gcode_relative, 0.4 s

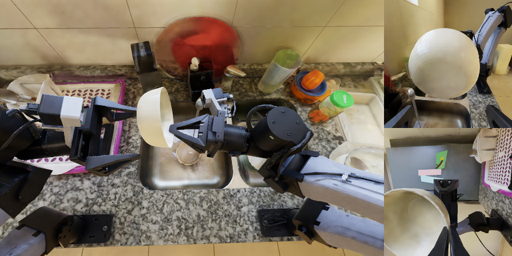R 192 14 395, 18 98 5, -1 6 -100, 3. L 178 93 415, 10 -100 0, -100 -10 2, 90. Camera 51 -11 710, 42 -2 -91, -3 -100 1

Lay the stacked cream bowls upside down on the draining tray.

T1 G91 G1 X5.6 Y0.5 Z-7.9 A-1.6 B1.7 C-1.0 S0.0
T2 G91 G1 X2.6 Y-3.8 Z-2.7 A-1.1 B0.1 C-0.4 S91.1
